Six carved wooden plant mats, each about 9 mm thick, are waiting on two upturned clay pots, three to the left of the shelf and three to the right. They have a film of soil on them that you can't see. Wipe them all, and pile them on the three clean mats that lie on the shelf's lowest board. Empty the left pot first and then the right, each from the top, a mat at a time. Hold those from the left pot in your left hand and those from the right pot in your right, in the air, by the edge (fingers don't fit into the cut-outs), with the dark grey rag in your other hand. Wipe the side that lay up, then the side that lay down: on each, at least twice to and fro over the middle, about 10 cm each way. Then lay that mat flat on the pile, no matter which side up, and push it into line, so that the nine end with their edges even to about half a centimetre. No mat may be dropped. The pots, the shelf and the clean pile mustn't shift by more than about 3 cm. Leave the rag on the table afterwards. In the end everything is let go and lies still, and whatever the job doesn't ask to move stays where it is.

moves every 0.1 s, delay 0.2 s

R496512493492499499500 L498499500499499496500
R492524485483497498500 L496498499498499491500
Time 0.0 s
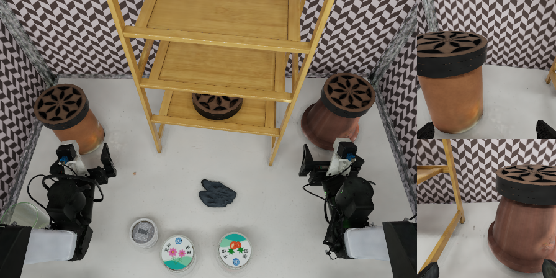C560 R573673351498513599600503502095 L420672348486512598599497515095

R483522474477494495500 L494496498497497484500
R474519466474491493500 L491493499497496479500
R469515462473489491500 L491495500495496478500
R471516462472489490500 L491498501494496478500
R478516467474492490500 L494501500494497481500
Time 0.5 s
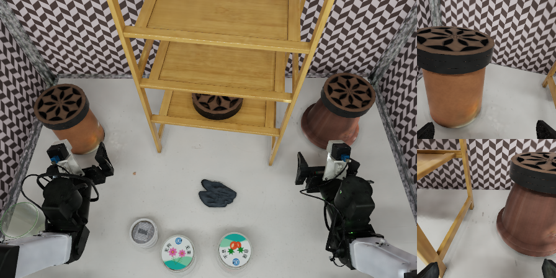C560 R564673342488532594599500512095 L418669347484517597596479519095

R478511468476492489500 L494503499494497481500
R477506467477491488500 L494502499494497481500
R478500469480491488500 L494498500495496482500
R477495470482490488500 L494494501496496480500
R476496470481489487500 L493494500496495479500
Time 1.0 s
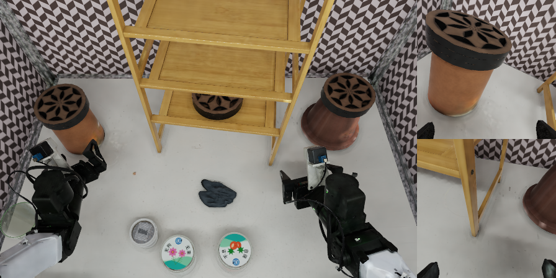C560 R552671332480552583596495527095 L415670346484527595589462526095

R482499475484491489500 L494496500496495482500
R482499478484491488500 L494496499496495481500
R481503479483490487500 L494496499495494479500
R475502482482488486500 L491493499496492477500
R474500484482487486500 L491491499496491476500
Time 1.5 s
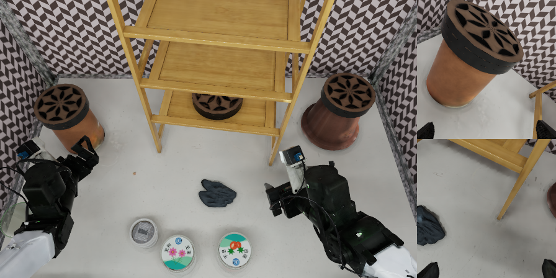C560 R540668324474570566589491544095 L412668346484536592574443535095

R475503487482486485500 L491493499496490475500
R475505488482485485500 L491495499495489475500
R475508490481484485500 L492495499496489475500
R474510491481483485500 L493494499496489475500
R475511493480482485500 L493495500497488475500
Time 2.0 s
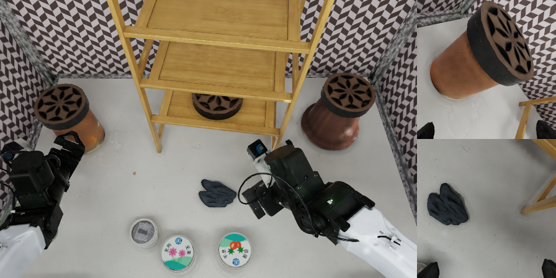C560 R529668323477584548579488559095 L409666346484544588552428546095

R475513494480481485500 L493495501497487475500
R477514495480481484500 L494496504497487475500
R477515495480481484500 L494498506498486475500
R476517497481481485500 L495500508499486475500
R475519499481481486500 L496501509500486475500
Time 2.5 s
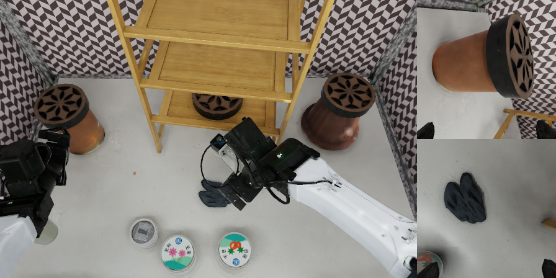C560 R515673327486596523562491578095 L406665347484552584519418555095

R477525500484483488500 L496500509500488479500
R480527500487485490500 L497497508501490484500
R485526497490488492500 L497496507501492488500
R489520496492491494500 L497495505501494491500
R496517493493493495500 L497496505501496494500
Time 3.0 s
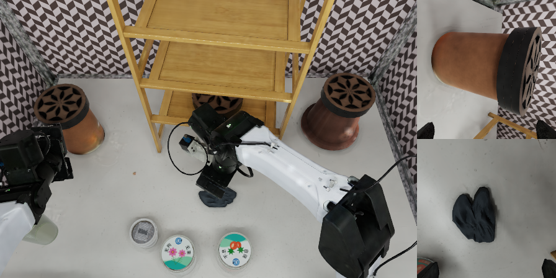C560 R504682332494599509547495588095 L406666350485556582495417556095

R501516490493495495500 L497496505500498497500
R504516489493497495500 L497495505
R504517488493498495500 L497495506
R504517488493498495500 L497494505
R504517488493498495500 L497495504
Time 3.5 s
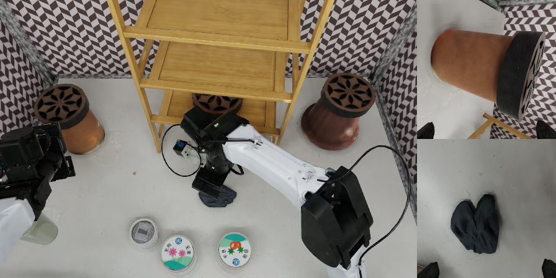C560 R503686333496600506545496589095 L405666351485557581491418556095

R505517487493498495500 L497495504
R505517487493498495500 L498495505
R505516487494498496500 L497496505
R504514489494498496500 L498496503
R503511489495498497500 L498497502
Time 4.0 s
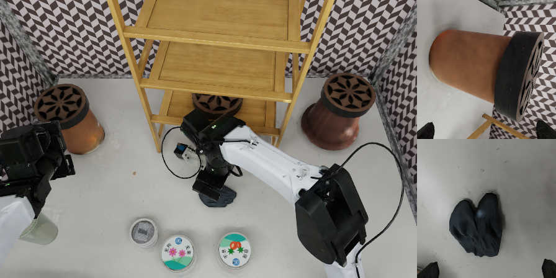C560 R504690332498600504545497589095 L405666352485557581491418556095

R502508490495498497500 L498497501
R502507490495498497500 L498497501
R503507490495498497500 L498497501
R503507490495498497500 L499498501
R503506491496498497500
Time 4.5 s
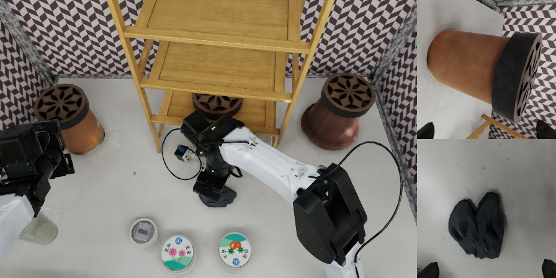C560 R504691332498600503545498590095 L405665352485557581490418556095

R503504492496499498500
R502502495
R502501497
hold
hold
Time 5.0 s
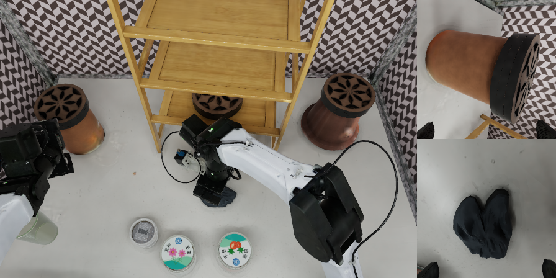C560 R505693329501600499543501590095 L405665352485557581490418556095

hold
hold
L498502510499500499500
L497505520
L495506527498500499500
L495505529498500500500
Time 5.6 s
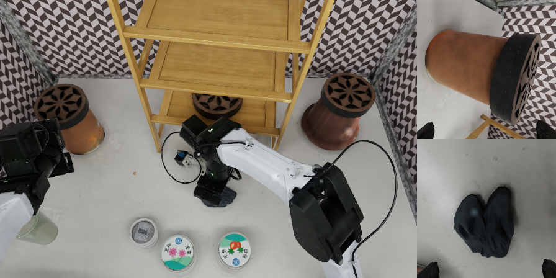C560 R505693329501600499543501590095 L404667356486559580489419558095

L495501528
L496500526500500500500
L498505517499500500500
L499508511498500500500
L501510504498500500500
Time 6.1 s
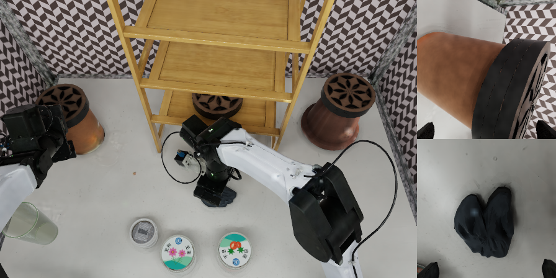C560 R505693329501600499543501590095 L402669365486561578489421560095

L501511503497500499500
L502513497497500499500
L503518491495500499500
L505520482495501499500
L507522473494501499500
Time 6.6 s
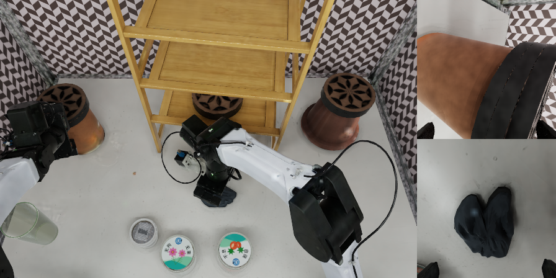C560 R505693329501600499543501590095 L402671367486562577488422561095

L508522466493501499500
L508522463492500499500
L507522469492500499500
L506522474492500499500
L505521480492500499500
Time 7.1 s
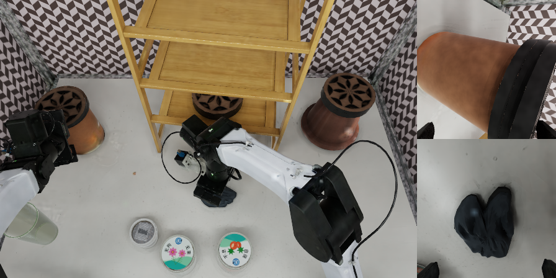C560 R505693329501600499543501590095 L403671361486561578489420560095

L505521482492501499500
R497504502502500501500 L505510483495501499500
R494508503502500502500 L505498483498501500500
R494514501 L504483486505500501500
R495519498 L502469492511500503500
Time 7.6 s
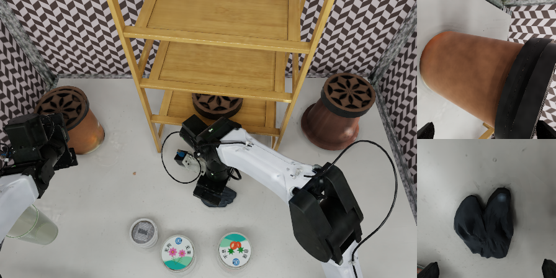C560 R504693330500600500543500590095 L404671358486561578488421560095

R497517497 L502472496511500503500
R496519496 L502473495516500504500
R496520496 L503476492520500504500
R497522495 L503474490525500505500
R499522495499501499500 L502465495530500506500
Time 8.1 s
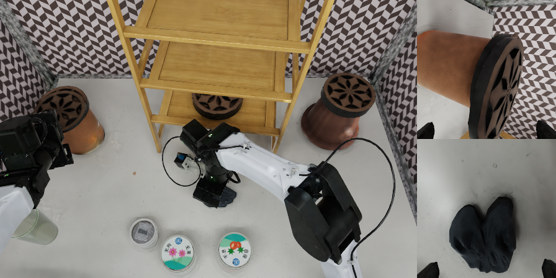C560 R504698330499600501543500590095 L404662355485550585490413549095

R499518496 L501461501533500507500
R499515496499501499500 L500460504535500507500
R499510496 L500469507533500507500
R499507496 L499479509531500507500
R499506496 L500489507523500505500
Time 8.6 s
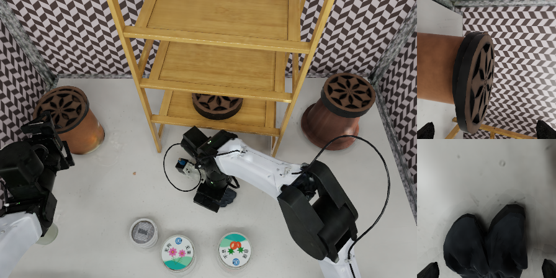C560 R504704329500600500544500590095 L404657355483518597496402518095

R499505496 L501489503517500504500
R500505496 L501484500514500504500
R500504496 L501487499511500503500
R500503497 L502498498506500502500
L502504497503500502500
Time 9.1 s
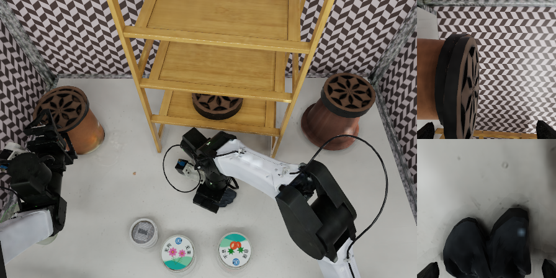C560 R504705328500600499544501590095 L404656358482504598498400504095

L502506497
L502506497
L502504496
L502501495
L502499495
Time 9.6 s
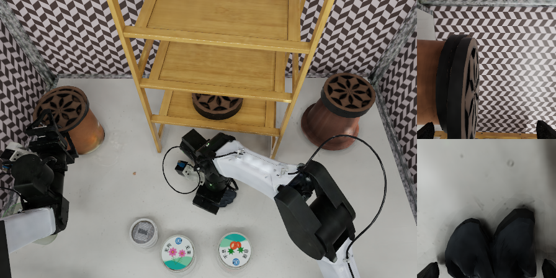C560 R504705328500600499544501590095 L403659359482504598499400503095

L502500495
L502501495
L502501496
L502499498
hold
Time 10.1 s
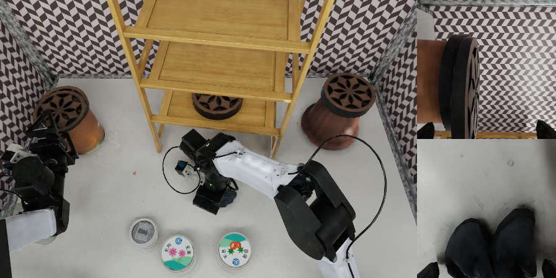C560 R504705328500600499544501590095 L404659358482502598499400502095

hold
hold
hold
hold
R500500500500499500460 L500503499500500499460
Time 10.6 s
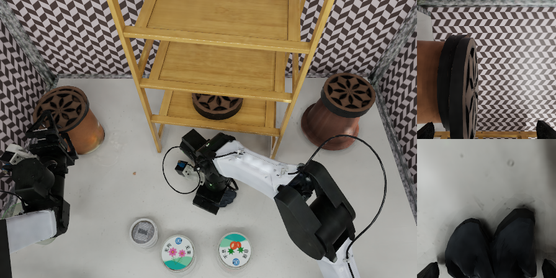C560 R504705328500600499544501590095 L404658358482501598500400501095

R500500500500499500460 L500505499500500499460
R500500500500500500460 L500507499500500499460
R500500500500500500460 L500509499500500499460
R500500500500500500460 L500508499500500499460
R500500500500500500460 L500507499501500500473
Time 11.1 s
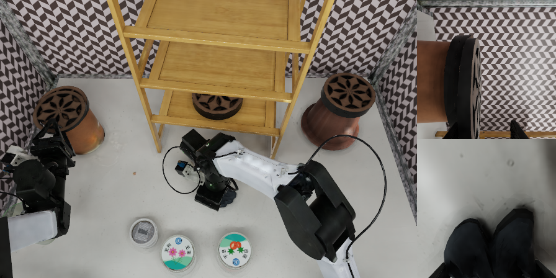C560 R504705328500600499544501590074 L404661357482502598500400502028

R500485500 L500501500502501500490
R500470500 L500500500502501500492
R500465500 L501500500501501500492
R501454499502500502490 L502500500501501499492
R504447496503500503490
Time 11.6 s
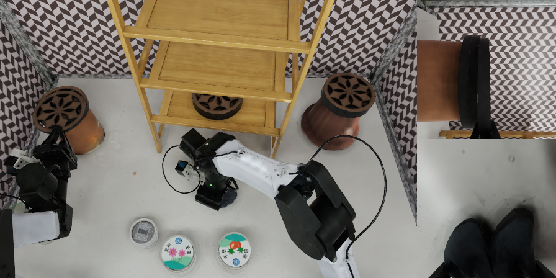C560 R504702328501600498544501590074 L404663357482502598500400502009

R506438494504500504490
R507432493507500506490 L501494501
R509432491509500508490 L501489501
R513436487509500508490 L501484501
R518444482508501508490 L502480495
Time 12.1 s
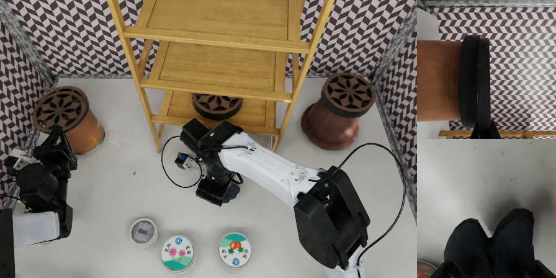C560 R506685326497600503544499590074 L404663357482502598500400502009

R521451479508502507490 L504477490
R522455478507503507490 L505476486
R523457477507506508490 L514481478501504501492
R524459476507507508490 L522487472499507502492
R526462474506509508490 L528489468498509503492
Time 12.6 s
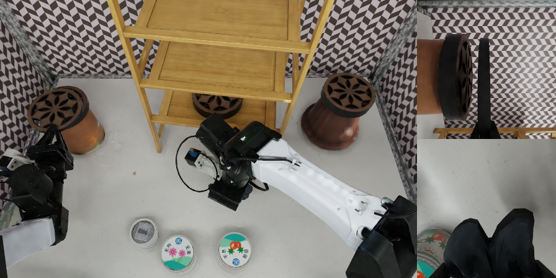C560 R514669318489599511546495589074 L405655351482500598501400500009

R518471482505507506490 L524492479499508503492
R519474481504508506490 L526495480498509503492
R521476479504509506490 L529500479497510504492
R527474474504510506490 L536499471497512504492
R521474480504508506490 L527496479499510504492
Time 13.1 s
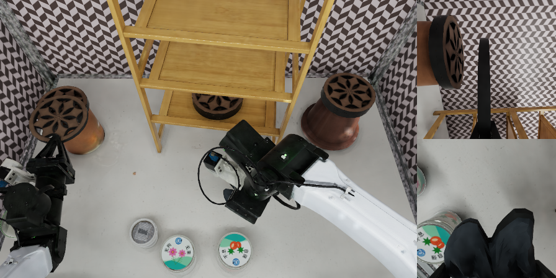C560 R521662310485598515553495584074 L413652341490500600504400500009

R521475480504509506490 L528499482498510504492
R524478478503510506490 L532504482497511504492
R529478473503512506490 L540507477496513505492
R523479479503510505490 L528502482498509504492
R522477480503510506490 L526502485498508505492
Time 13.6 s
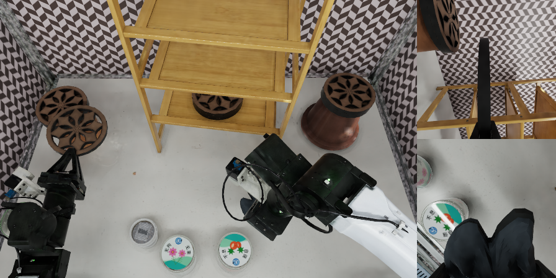C560 R530655301481596519562496578074 L427650332506498600508400498009

R523478479503511506490 L529505486498508505492
R527474475503513507490 L537506483498510506492
R522478480503511506490 L527503487499507505492
R510482493503508505490 L524500489500505505492
R497485506503505504490 L526502490500506505492
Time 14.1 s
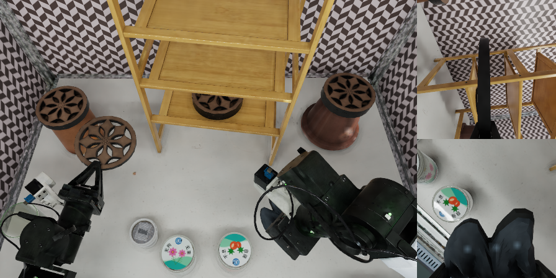C560 R538647292477594524571500571074 L442649325523498597513401495009

R489483514505504505490 L536500487502509506492
R490483513506503506490 L525498490502506504492
R491483512507503506490 L524497492503505504492
R492484511507502506490 L527495493505505503492
R491484512507502506490 L536494490506508504492
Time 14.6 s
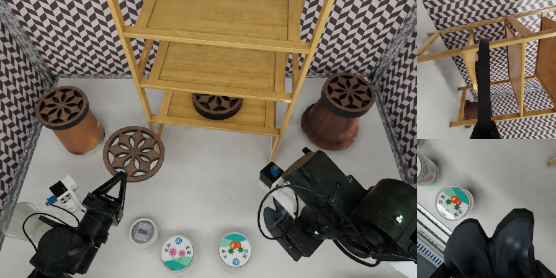C560 R537646293477595523573501568074 L454652320534501594519402494009

R492484511507501506490 L526491493506506502492
R494485510507501505490 L524486494507505500492
R495485508506501505490 L528484495508506499492
R496485507506501505490 L538485492508510500492
R496485507506501505490 L529485495507508499492
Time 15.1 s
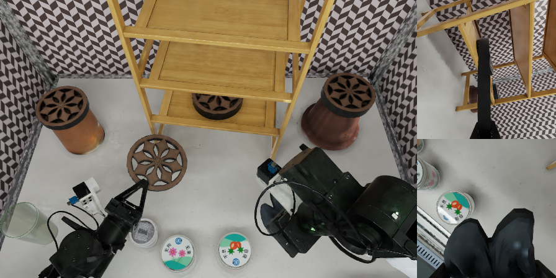C560 R536646295477594524574501568074 L467655317545504589526404491009

R497486507506501505490 L529477496509507497492
R498488506506501504490 L534471495511508495492
R499491504504501503490 L544472493510511496492
R501494502503501502490 L534472496509508495492
R501496501 L533471496509509494492
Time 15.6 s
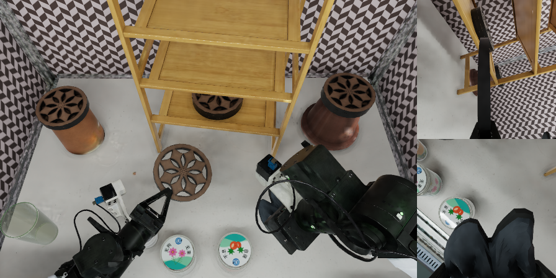C560 R534643296474593527574501568074 L482661313557508582532406486009

L535469495510510493492
L540474494509511495492
L538476493508511495492
L525474496507507494492
L522474496507506494492
